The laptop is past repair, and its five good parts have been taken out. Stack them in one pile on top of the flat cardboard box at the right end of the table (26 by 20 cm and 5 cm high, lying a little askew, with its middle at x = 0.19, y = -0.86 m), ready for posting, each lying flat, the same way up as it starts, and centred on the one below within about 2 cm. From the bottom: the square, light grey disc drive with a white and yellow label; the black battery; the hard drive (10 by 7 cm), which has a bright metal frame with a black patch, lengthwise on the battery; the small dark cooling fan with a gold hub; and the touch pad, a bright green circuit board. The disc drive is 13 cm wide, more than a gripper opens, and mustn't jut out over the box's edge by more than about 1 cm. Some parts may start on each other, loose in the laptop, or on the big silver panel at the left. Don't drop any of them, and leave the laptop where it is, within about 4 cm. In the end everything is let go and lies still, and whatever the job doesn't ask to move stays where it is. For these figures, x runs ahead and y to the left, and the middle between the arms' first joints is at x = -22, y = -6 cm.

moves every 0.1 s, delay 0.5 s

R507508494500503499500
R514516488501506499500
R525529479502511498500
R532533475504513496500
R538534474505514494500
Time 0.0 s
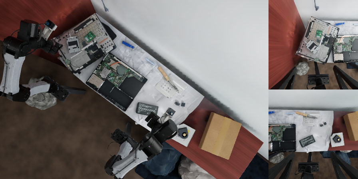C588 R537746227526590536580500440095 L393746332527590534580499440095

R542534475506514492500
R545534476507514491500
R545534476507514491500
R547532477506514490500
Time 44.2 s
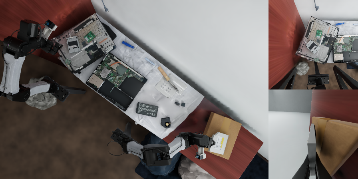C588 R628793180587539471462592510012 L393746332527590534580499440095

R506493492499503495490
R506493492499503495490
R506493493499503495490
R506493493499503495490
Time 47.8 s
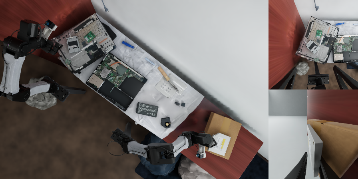C588 R631798178584543466460590515031 L393746332527590534580499440095

R486510501503500507500
R480509504502500505500
R478504506501500503500
R482499504
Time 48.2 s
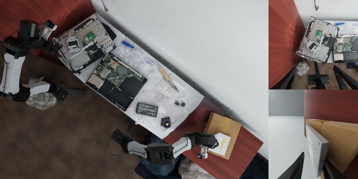C588 R632797178580551468453586518046 L393746332527590534580499440095

R483499505
R484499505
R483499504
R485499504
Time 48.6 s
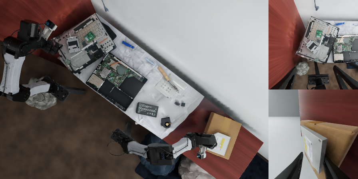C588 R629800178576556468448583521051 L393746332527590534580499440095

R487499503
R487499503
R487499503
R487499503
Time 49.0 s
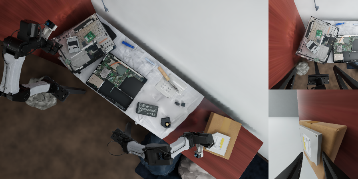C588 R625800179576557469447582521051 L393746332527590534580499440095

R491496502
R494491500
R497489499
R497490499
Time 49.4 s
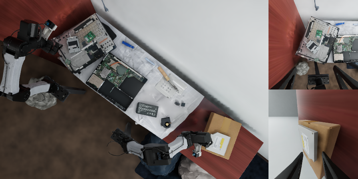C588 R622801181576558469446582521051 L393746332527590534580499440095

R497491499
R497492499
R497492499
R497492499
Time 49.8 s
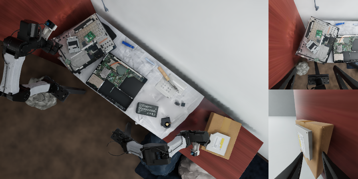C588 R619802182575559469445581521051 L393746332527590534580499440095

R497492499
R497492499
R498492499
R500494500
R500498500
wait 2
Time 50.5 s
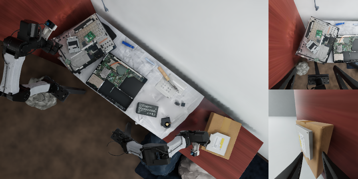C588 R619802182575559469445581521051 L393746332527590534580499440095

hold
R500487500 L502510502502493500500
R500474500 L504520504504487499500
R485464508496495503500 L506534507507476499500
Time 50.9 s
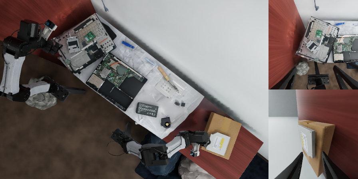C588 R619800181575557468446582521051 L393746332527590534580499440095

R472459516491490506500 L508537512511467497500
R453472525485484511508 L509539519515460496500
R439493529480480516508 L508539524518455495500
R431513528476478521510 L507539527520452495500
R430519527474477522506 L507538528521451494500
R431517526474477520508 L504537528520455494500
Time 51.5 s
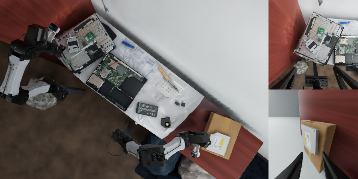C588 R617793182576557469446582519051 L395756330521591536586500449095

R431514525474477518505 L502538527518460494500
R431515524474476517507 L498529524515472495500
R431517523474476517505 L497521521512482496500
R431519521474476517508 L497508516510490497500
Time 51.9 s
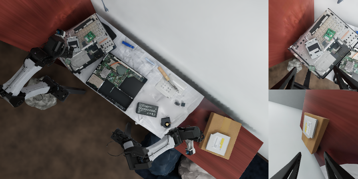C588 R599785194577560476438578495062 L398773331505587549598505481095

R431520520473476516505 L498502511507494498500
R431521518473476516508 L497499507505495500500
R431521517472476515505 L496500504504496501500
R431520515472477515508 L495501503503497502500
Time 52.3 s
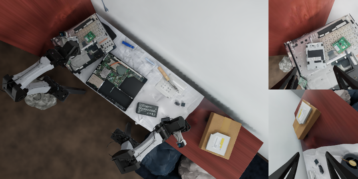C588 R578787206574565483434565462071 L400787336489582557599504513095

R431518514472477514505 L495501503502497502500
R433517513473479513508 L494502502502497502500
R436515514473479512505 L494502501501497503500
R446518511476483510506 L494502501501497503500
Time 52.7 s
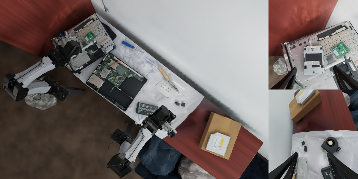C588 R557790218570571490443546432080 L401788338490579561598499517095

R454522507478486509500 L494502501501498503500
R475526497483493507500 L494502502501498503500
R490527492488498506500 L494502501501498503500
R499519490492501504500 L494501501501498503500
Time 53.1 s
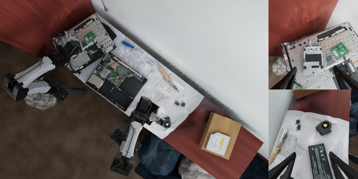C588 R534795229563577494464523409090 L401788339490578561598498518095

R501514491493502503500 L494502501501498503500
R500510492494501503500 L494502501501498503500
R500509492494501503500 L494502501501498503500
R500508492494501503500 L494502501501498503500
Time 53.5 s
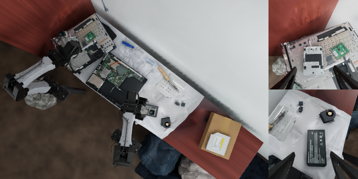C588 R521801235560580493480506402094 L401788339490579561598498518095

R500508491493501503500 L494502501501498503500
R500508490493501503500 L494502501501498503500
R500508490493501503500 L495502501
R499508490493501503500 L497501500
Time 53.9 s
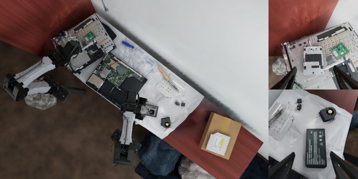C588 R521803234559580492480506402094 L401788339490579561598498518095

R499508491493501503500 L498501500
R499508490493501503500 L498501500
R499508490493501503500
R499508490493501503500
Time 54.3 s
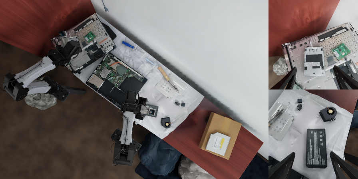C588 R522803235559580493479506402094 L400788339488578562598499519095

R499508490493501503500
R499508490493501503500
R499507491493501502500
R499504492495500502500
R500501495496500501500
R500500496
R500500497
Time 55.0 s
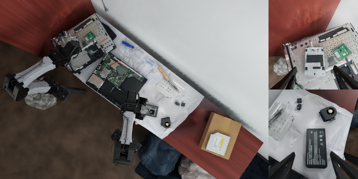C588 R522803234559581492479505402094 L400788339488577562598500520095

R500500497
R500500497
R500500497
R500500497
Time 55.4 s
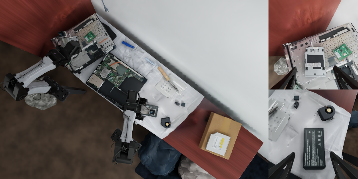C588 R521805233557581489479501402094 L400788339487577562598500520095

R500499497
R500500498
hold
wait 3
L500503501
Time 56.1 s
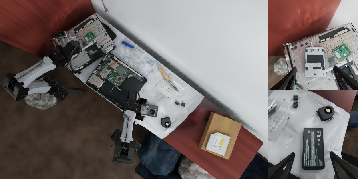C588 R521805233557581488479500402094 L400788339487577562598500520095

L500505502
L500507504500500499500
L501507506
L503506507502501497500
L505505507502502497500
L505505507502502497500
L506505507502503497500
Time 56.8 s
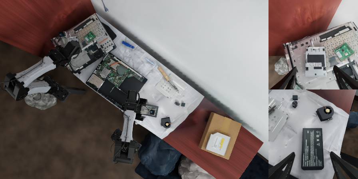C588 R521805232557581487479499402094 L399789339486578561598502520095

L506506507501503496500
L507506506501503497500
L508506506501503496500
L508507505501503497500
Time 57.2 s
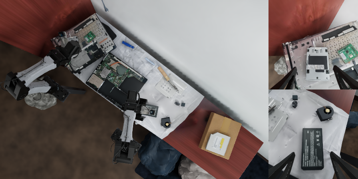C588 R521805232557581487479499402094 L398792340485578561598501522095

L508507505501503497500
L508507505501503497500
L508506505501503497500
L507507504501503497500
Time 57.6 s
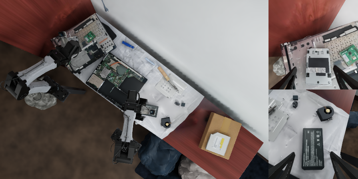C588 R521805232557581487479499402094 L397795341486577562598500522095

L508507504501503497500
L508507504500503497500
L508506504500503497500
L508507504500503497500
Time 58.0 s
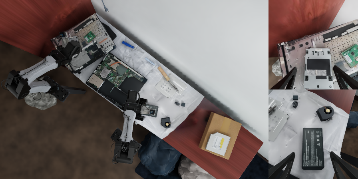C588 R521805232557581487479499402094 L398797342486577562598500522095

L507507503501503497500
L507508503501502497500
L507507504501502497500
L507507504500502497500
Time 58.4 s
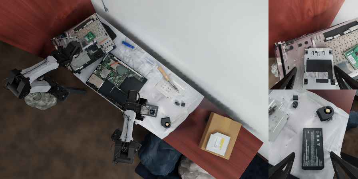C588 R521805232557581487479499402094 L398800342486577562598500522095

L506507502499502498500
L505507500498503498500
L500500500500500500500
L500500500
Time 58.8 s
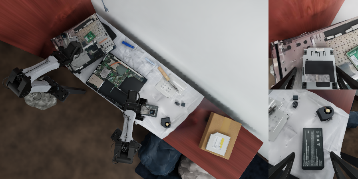C588 R521805232557581487479499402094 L398802342487577563598499521095

hold
hold
L500500500500500500465
L500500500500500500465
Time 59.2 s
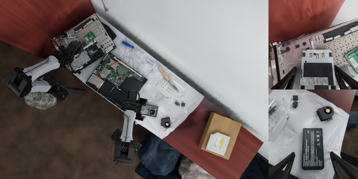C588 R521805232557581487479499402094 L398802344487575564598499522095

L500501500500500500480
L501501500500500500486
L501501500500501500486
L501501500500500500486
hold
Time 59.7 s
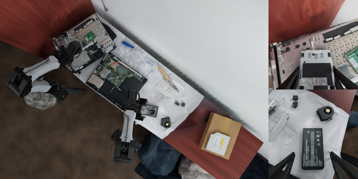C588 R521805232557581487479499402094 L398802344487575564598499522077

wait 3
R501502499
R503505499
R504507499
R504509499
R503511498
R503511497
R503512497
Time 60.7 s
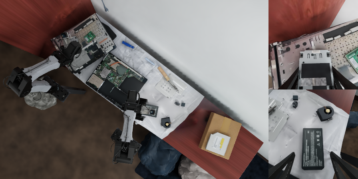C588 R522805232557581487478499402094 L398802344487575564598499522075

R503512497
R503512498
R502512498
R502513499
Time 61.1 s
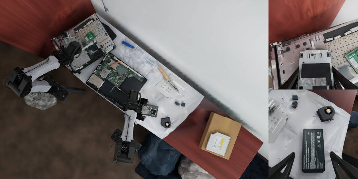C588 R523806232557581487478499402094 L398802344486575564597498522075

R502512498
R502513498
R501512498
R500512499
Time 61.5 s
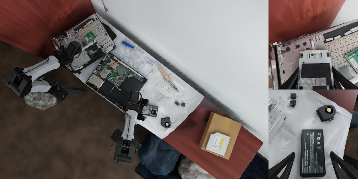C588 R524809232557581486478499402094 L398802344486575564597498522075

R500512499
R500513499
R500512498
R500512498
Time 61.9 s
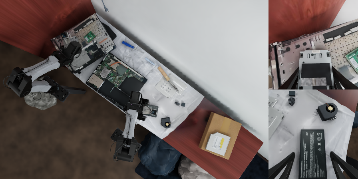C588 R524811231557581486478499402094 L398802344486575564597498522075

R500512499
R500512499
R500513498
R500513498
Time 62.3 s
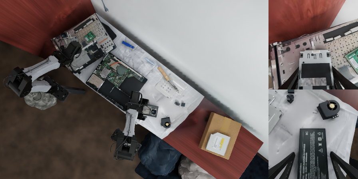C588 R524814231557581486478499402094 L398802344486575564597498522075

R500511498
R500500500
R500500500
hold
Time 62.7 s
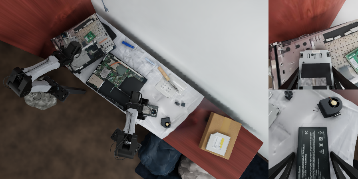C588 R525817232557581486478499402094 L398802344486575564597498522075

hold
R500500499500500500469
R499501499500500500469
R500501500500500500482
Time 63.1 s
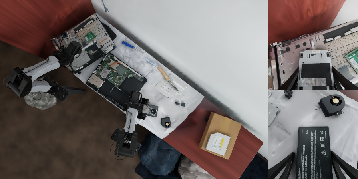C588 R525818232557581487478500402094 L398802344486575564597498522075

R500501500500500500486
R500501500500500500486
R500501500500500500486
hold
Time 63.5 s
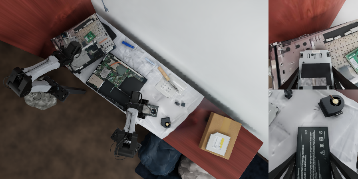C588 R525818232557581487478499402079 L398802344486575564597498522075

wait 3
R500487500 L500488499
R500474500 L500475499
R506454497 L508459493499504500490
R514435494 L517443488500508499490
R535436484502501496490 L534448475502515497490
R551448474500501496490 L546463462502520496490
R562466464497501497490 L549482452500523498490
R564474465496499497490 L549489451499522499490
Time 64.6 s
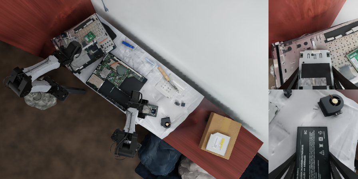C588 R524817232555582486478497402078 L397801343484576563597501523075

R565474474499496496490 L550489454500522497490
R568470482503494494490 L552489455501521496490
R572466486505494492490 L555490457501521495490
R576463488505495491490 L557491457501521495490
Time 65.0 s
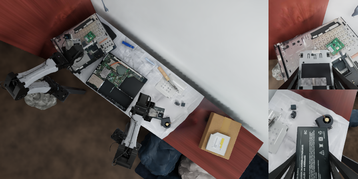C588 R535802227554583485473501404078 L409791334496577564600501506075

R578465488504495491490 L558492457501521494490
R579469487504495491490 L561492457500521493490
R578470485504496491490 L563492456500523493490
R579469483503496490490 L565492454499524493490
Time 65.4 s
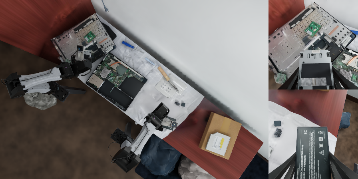C588 R553800212548585477468492406078 L423792318510578561598504479075

R581467483503497489490 L566492452499525493490
R582467482503497488490 L567492451498526493490
R582469481503498488490 L567492450498527493490
R581470480503498488490 L567492449498528493490
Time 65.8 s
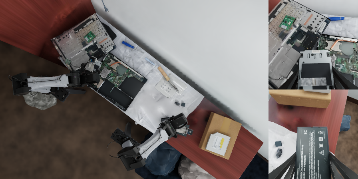C588 R573795203547586478467493406078 L438795303522579557590506457075

R580473478502499489490 L568491447498529493490
R578474477502499490490 L569491445497529493490
R576474477502499490490 L569490444497529493490
R574474476501500491490 L568489443496530493490
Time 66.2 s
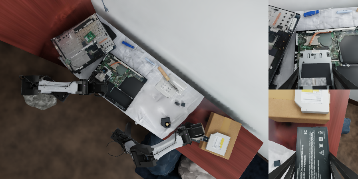C588 R595793194546586478466494406078 L454799288534580549577507436075

R561480481501499491490 L567489443496530493490
R550486486501499491490 L567489442496530493490
R532491494501498493490 L566489441497530494490
R526492499501498492490 L565489439496530494490
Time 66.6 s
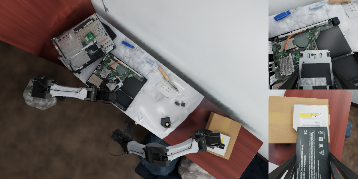C588 R617793184547586478464495407078 L471803273544581538558506419075

R521484502501498491490 L563489439496530494490
R518477503501498490490 L558490440497530496490
R517477503501499490490 L550493451497525496490
R516477503501499490490 L542496460498521497490
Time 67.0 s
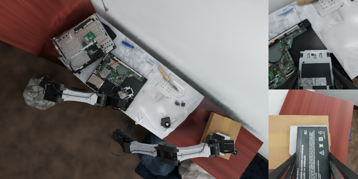C588 R634796176547585477462496407078 L488807259552583523535504406075

R515477503501499490490 L530498473498514498490
R515477503501499490490 L524497482498510497490
R515477503501499490490 L515491487497507497490
R515477503501499490490 L511485489497505496490
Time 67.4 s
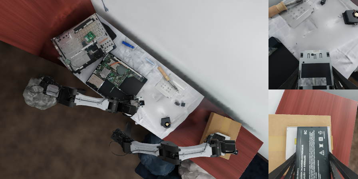C588 R636799176546586478463495407078 L507810243557582508511502401075

R515477503501499490490 L511478490497504494490
R515477503501499490490 L512476491497504493490
R515477502501500490490 L512476491497504493490
R513479502501500491490 L512476491497504493490
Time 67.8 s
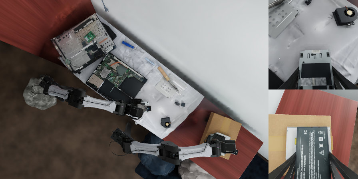C588 R636799176546586478463495407078 L515816237556583502500502400075

R510480501501501492490 L512476491497504493490
R507483501500501494490 L512476491497504493490
R506484500500501495490 L512476491497504493490
R505484500500501495490 L512476491496504493490
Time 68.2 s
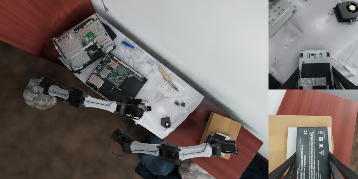C588 R637798176547586479464496407078 L515817237554584501499502400075

R505484500500501495490 L512476491496503493490
R505486500500501495490 L512476491496503493490
R505486500500501495490 L512476491497503493490
R505486500500501495490 L512476491497503493490
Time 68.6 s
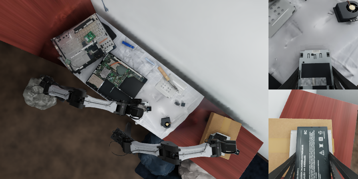C588 R639797176550584479464498407078 L515817237554584501498503400075

R504486500500501496490 L512476491497503493490
R504486500500501496490 L512476491497503493490
R504487500500501496490 L512476491497503493490
R504486500500500496490 L511478491497503494490
R504486500500500496490 L508482493497503495490
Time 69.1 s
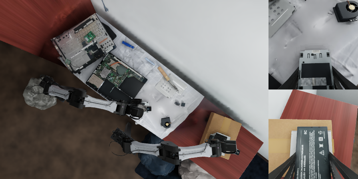C588 R639797176550584479464498407078 L515817237554584501498502400075

R504486500500501496490 L505487495498502496490
R504487500500501496490 L503491496498502497490
R503487500500501496490 L503491497499501497490
R504486500500501496490 L503491497499501497490
